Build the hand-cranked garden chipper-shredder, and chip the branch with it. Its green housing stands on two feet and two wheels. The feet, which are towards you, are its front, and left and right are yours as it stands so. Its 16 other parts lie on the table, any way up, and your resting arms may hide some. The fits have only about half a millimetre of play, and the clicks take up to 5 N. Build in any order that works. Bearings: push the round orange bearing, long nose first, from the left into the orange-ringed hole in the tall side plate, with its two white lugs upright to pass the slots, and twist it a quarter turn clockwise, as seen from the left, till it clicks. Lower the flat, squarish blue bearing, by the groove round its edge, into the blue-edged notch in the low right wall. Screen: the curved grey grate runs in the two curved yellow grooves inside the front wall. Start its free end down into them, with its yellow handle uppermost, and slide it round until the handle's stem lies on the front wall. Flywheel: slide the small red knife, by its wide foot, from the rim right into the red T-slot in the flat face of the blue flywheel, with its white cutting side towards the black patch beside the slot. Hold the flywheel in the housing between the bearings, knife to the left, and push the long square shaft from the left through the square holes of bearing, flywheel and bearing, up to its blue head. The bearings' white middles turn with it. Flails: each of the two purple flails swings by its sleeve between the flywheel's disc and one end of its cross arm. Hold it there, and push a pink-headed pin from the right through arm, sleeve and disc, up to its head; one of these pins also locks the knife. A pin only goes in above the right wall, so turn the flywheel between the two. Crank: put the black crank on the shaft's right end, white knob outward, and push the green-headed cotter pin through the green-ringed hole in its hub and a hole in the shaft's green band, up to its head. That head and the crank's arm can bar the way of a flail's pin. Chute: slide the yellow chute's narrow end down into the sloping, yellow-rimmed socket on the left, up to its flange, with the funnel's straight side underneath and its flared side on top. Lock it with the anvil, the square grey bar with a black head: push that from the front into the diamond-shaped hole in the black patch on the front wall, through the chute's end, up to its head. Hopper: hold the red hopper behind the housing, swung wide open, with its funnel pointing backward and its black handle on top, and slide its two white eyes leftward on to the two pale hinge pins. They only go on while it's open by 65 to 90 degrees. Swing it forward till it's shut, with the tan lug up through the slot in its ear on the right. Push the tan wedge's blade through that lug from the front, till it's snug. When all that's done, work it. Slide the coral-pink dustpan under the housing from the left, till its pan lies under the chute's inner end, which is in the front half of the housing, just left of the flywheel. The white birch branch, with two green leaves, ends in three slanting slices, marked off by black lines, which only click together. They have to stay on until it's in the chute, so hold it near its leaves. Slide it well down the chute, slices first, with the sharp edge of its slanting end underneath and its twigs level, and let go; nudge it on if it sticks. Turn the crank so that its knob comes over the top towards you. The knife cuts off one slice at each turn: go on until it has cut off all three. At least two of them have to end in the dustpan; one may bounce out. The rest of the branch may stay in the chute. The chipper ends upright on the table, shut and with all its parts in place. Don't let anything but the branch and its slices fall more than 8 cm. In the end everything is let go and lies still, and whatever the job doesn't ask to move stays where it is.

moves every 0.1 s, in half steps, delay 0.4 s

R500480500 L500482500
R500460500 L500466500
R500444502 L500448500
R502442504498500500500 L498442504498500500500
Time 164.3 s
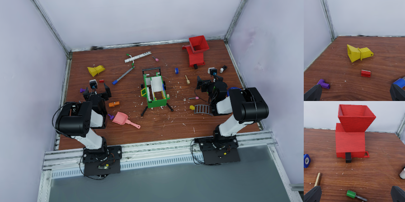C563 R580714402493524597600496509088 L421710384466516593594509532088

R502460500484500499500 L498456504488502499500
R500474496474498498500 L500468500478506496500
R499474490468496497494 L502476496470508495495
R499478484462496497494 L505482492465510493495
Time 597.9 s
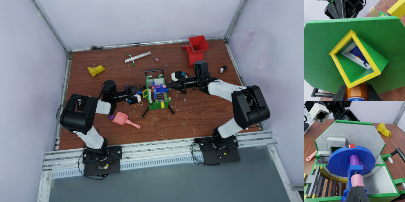C563 R520699374405530503500489599000 L492706372593516532509575435023

R496508502
R494510499498502498500
R494510499
R496510500498502498500
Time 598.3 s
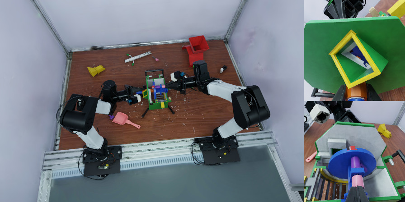C563 R519698373404529503499489599000 L492706372593516532509575435023

R496510500
R496510502
R498512502
R498512502
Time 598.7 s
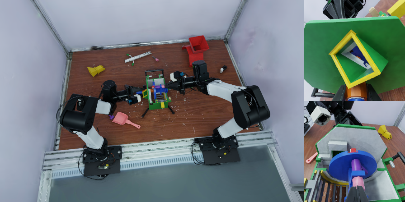C563 R518698373404529502499489599000 L492706372593516532509575435023

R498510502
R498512502
R498510502
R498510500
R498510500
R498510500
R500510500
R500510500
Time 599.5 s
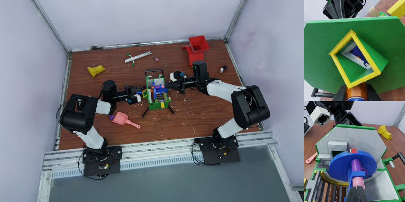C563 R518698373404529503499488599000 L492706372593516532509575435023

R500510498
R500510498
R500508498
R500508498
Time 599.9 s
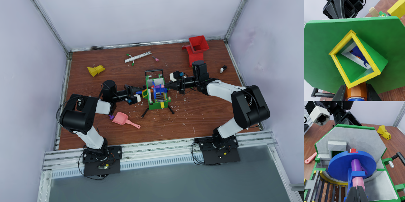C563 R518698373404529503499488599000 L491706372593516532509575435024

R500508498
R500508498
R500508498
R500508498
R524504502 L500500500500500500514
R546498506 L500500500500500500512
R562484506490504503500 L502498498498500500508
R570462506487508513500 L509502487492506497500
R556440503488506521500 L501500484492508497500
R543430496490504523500 L496500482492508497500
R527444490490500519500 L490498481492508497500
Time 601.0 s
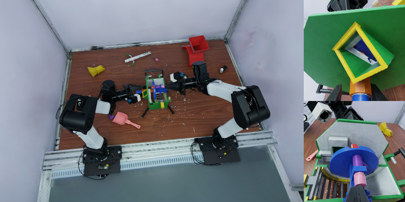C563 R520700373405531503500491600000 L490706374592516536510578438035

R519458492495498516500 L486498479492506497500
R513468493497498512500 L484496476494508497500
R512472495501498510500 L484496474494508497500
R512470499505498509500 L482494472494508497500
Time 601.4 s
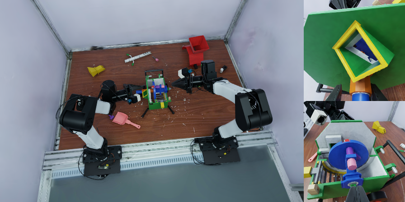C563 R528696375404527507507499600000 L489706374592517536511577438035

R512468499507498509500 L482494472496508498500
R508472499507498507500 L485496470496508498500
R504480498506498505500 L487500469494510497500
R502490500 L491500469492510497500
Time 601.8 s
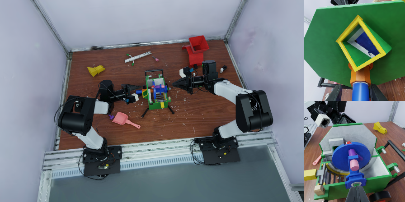C563 R528695374403525506507503600000 L487706374591517537511577437035

R502496504 L493500469492510497500
R500498504 L493500469492506497500
R500498504 L491498467490504499500
R500498504 L489498467490502499500
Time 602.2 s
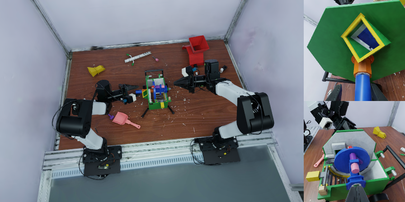C563 R529692373403522506506500600000 L484705373591518538511577438035

R500498504 L489500469490502501500
R500498504 L489502471490500501500
L488502473490500501500
L484502472488498501504
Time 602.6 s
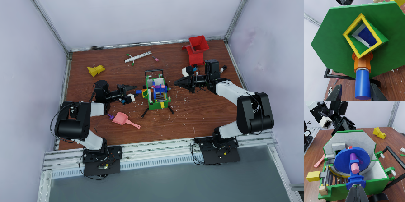C563 R529692373403522506506500600000 L481704372590519539511577437035

L482502472488496503500
L479500468486494505505
L484510460477496506500
L490522459474500504500
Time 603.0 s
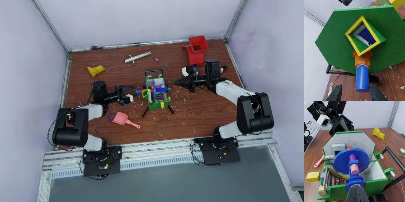C563 R529691374402521506506500600000 L479703371588521542512577437036

L499530464467502507505
L507530467465504509500
L515526471469508507500
L523526472476510504500
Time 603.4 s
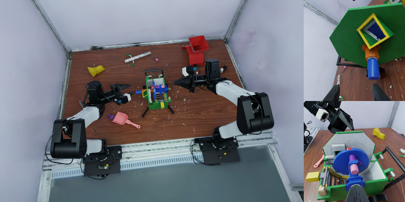C563 R529691374402521506506500600000 L474699371584523550514579441041

L531532471476512500500
L533532473478512496500
L532530479480512496500
L528524478480512494500
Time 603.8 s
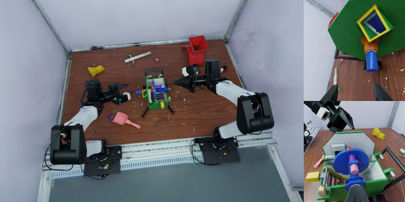C563 R529691374402521506506500600000 L472699371579532552511576436045

L524516478483512492500
L520510478485510493500
L520510478485510493500
L520510476485510493500
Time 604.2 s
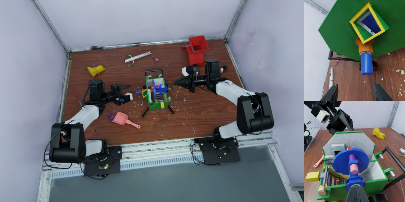C563 R529691374403522506506500600000 L475703371579535550509574434045

L520510476485512493500
L516510477487510493500
L512508479489510493500
L510506483492508495500
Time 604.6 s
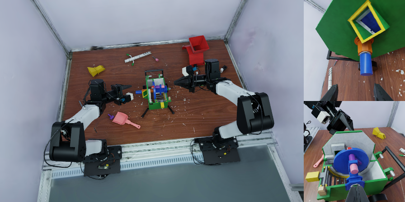C563 R529691374403522506506500600000 L475702371579536550509574433045

L507504489494506495500
L505504492
L500502496
hold
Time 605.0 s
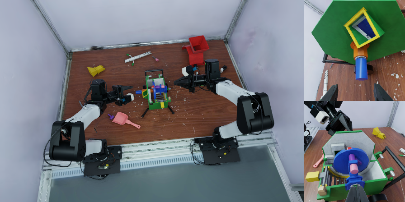C563 R529691374403522506506500600000 L476703370581536546509571430045

hold
hold
hold
L511508507
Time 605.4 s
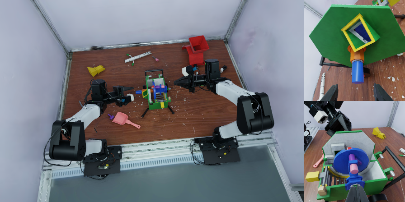C563 R529691374403522506506500600000 L477703368583535543508569428045

L521514510
L521514512
L516514518
L512510521504492502500
L512510521504492502500
L508508519504492502500
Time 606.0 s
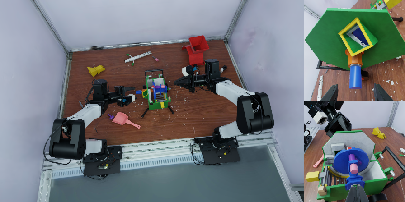C563 R529692374403522506506500600000 L481705368584535540507568427045

L506506519504492502500
L508506519504494502500
L510508519504494502500
L508506521504494502500
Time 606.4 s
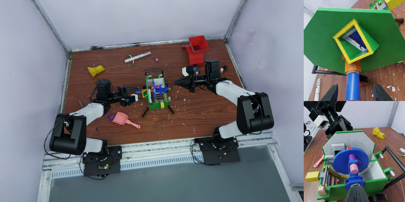C563 R529692374403522506506500600000 L483706369584535541507568427045

L504502520506494503500
L498496518506492503500
L498494518506494503460
L497494516506494503460
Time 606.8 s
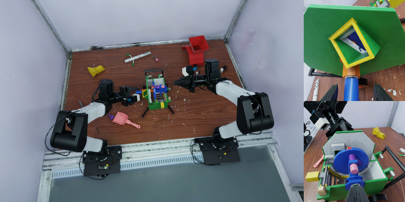C563 R529692374403522506506500600000 L485708370584536540507567426045

L499496512504494502476
L498504504500496502483
L498504504500496502483
L498504504502498502483
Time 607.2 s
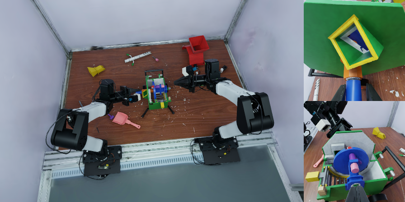C563 R529692374403522506506500600000 L485707372584535542508569428018

L498504504
L498504504
L498504502
L498504502
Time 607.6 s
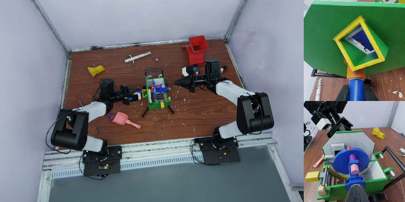C563 R529692374403522506506500600000 L486707372583535542508569428018

L498504502
L498504502
hold
hold
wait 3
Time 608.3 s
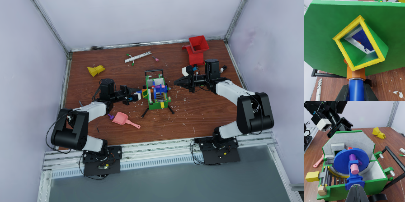C563 R529692374403522506506500600000 L486707372583535543508569428018

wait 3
L496506498488498499490
L494510495476498500490
L497514490466498499490
L497516486456500498490
L498518482454500496490
L498520478450500495490
L498520478444500495490
L498516478436502494490
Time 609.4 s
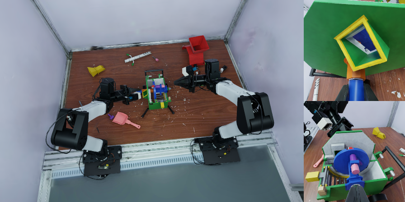C563 R529692374403522506506500600000 L486707372584537540508564424018

L498516476430502494490
L498514476428500493490
L498512474430500494490
L498510474430500494490
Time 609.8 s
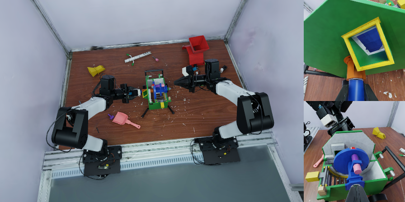C563 R529692374403522506506500600000 L486707372584541534509552415018

L498508474430500494490
L498506474430500494490
L498504474430500494490
L498502474432500494490
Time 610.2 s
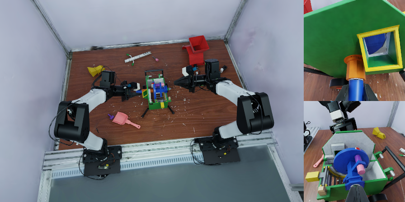C563 R529692374403522506506500600000 L486707372586547520510523403018

L499500472432500494490
L499498472432500494490
L498498474432500494490
L498496476432500494490
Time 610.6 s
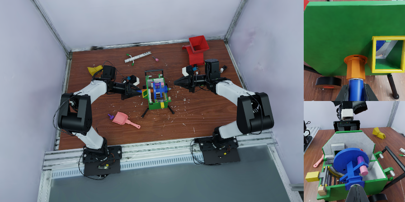C563 R529692374403522506506500600000 L486707371587548506510494401018

L498496480436500494490
L497494484440500495490
L499496488446500495490
L499496492450500495490
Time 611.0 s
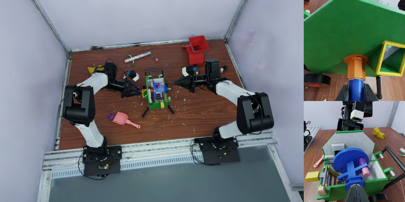C563 R529692374403522506506500600000 L486708371589546493509467406018

L499496492460498496490
L499496494468498497490
L499496494478498498490
L498498496484498499490
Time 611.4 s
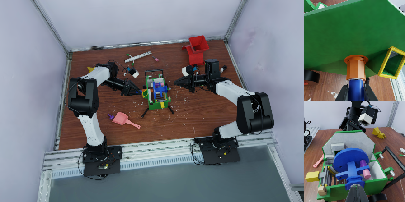C563 R529692374403522506506500600000 L486707371590540482508444417018

L498498496488498499517
L498498496490498499517
L498496496490498499515
L502484498490498495500
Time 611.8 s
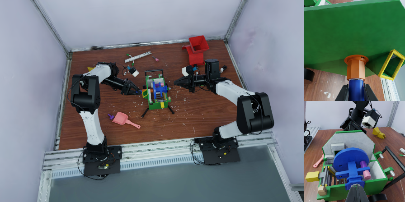C563 R529692374403522506506500600000 L486708371590537478508437423018

L504478500495496493500
L504480502497496492500
L504482504499496492500
L504484504499498492500
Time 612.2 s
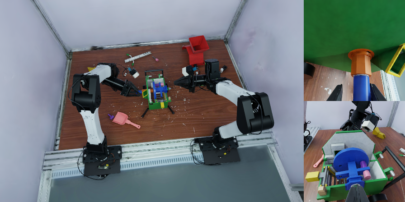C563 R529692374403522506506500600000 L485710370588540476509435424033

L504486504501498494500
L504490504
hold
hold
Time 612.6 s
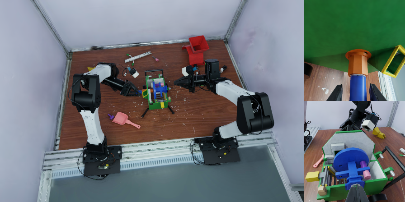C563 R529692374403522506506500600000 L485709370589538476509433426033

hold
hold
hold
L480494504
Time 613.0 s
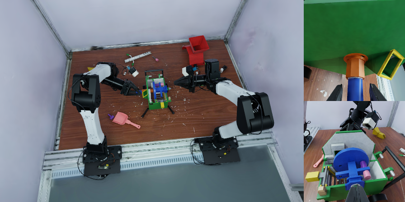C563 R529692374403522506506500600000 L486707370590536477508433426033

L459486508
L451482512504500502500
L455490504504502502500
L471500491512502503500
L477508488522502504500
L479510486534500505500
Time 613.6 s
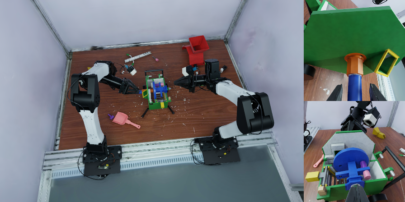C563 R529692374403522506506500600000 L481704373591536480509436424033

L477502490548498506500
L478494496558498507500
L480496500562498508500
L480504500562496508500
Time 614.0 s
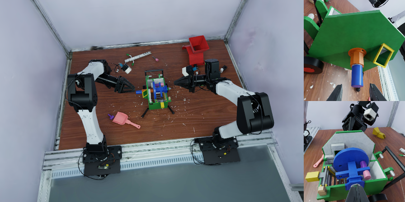C563 R529692374403522506506500600000 L478704373592535483509439421033

L482510500562496508505
L482508500562496508505
L486504505564498508500
L486504505566498508500
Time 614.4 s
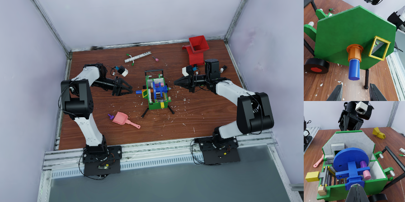C563 R529692374403522506506500600000 L474702371592538496512462408033

L488502503566498508500
L490502503566498508500
L489498505566498508500
L491498507566498508500
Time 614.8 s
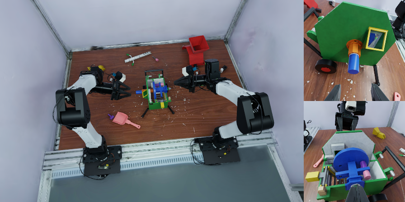C563 R529692374403522506506500600000 L473703369592539507514485402038

L493498507566498508500
L499496506566500508505
L501494508566502506505
L503490510568504506500
